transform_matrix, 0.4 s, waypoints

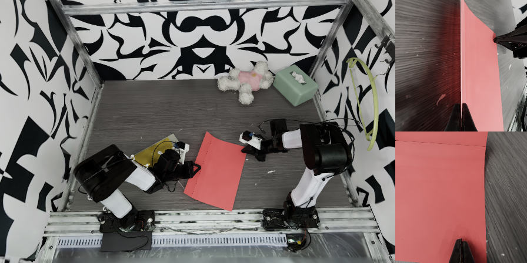R 291 -167 15, 19 74 -64, 97 -24 1, 0. L 207 38 32, 38 -74 -56, -24 -66 71, 1. Camera -195 20 944, 54 2 -84, -1 -100 -3
right matrix: 0.145 0.970 0.193 0.291 0.626 -0.241 0.741 -0.167 0.766 0.014 -0.643 0.015; gripper: 0.000
left matrix: 0.892 -0.243 0.381 0.207 0.134 -0.663 -0.736 0.038 0.432 0.708 -0.559 0.032; gripper: 0.001

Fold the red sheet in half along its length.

right matrix: 0.169 0.968 0.183 0.288 0.649 -0.249 0.719 -0.171 0.742 -0.003 -0.671 0.009
left matrix: 0.870 -0.256 0.422 0.212 0.111 -0.732 -0.672 0.034 0.481 0.631 -0.608 0.044; gripper: 0.000
